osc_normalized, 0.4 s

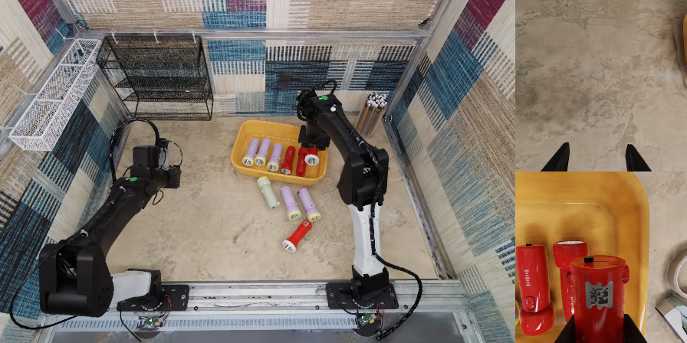R 473 -206 118, 22 -16 -96, -27 -96 9, 35. L 356 277 141, 70 -6 -71, -9 -100 0, 47. Camera -158 -4 892, 56 0 -83, -1 -100 -1

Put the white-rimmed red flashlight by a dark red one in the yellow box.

[-0.006, -0.024, -0.334, -0.017, 0.108, -0.001, 1.00, 0.000, 0.000, 0.000, 0.000, 0.000, 0.000, 0.01]
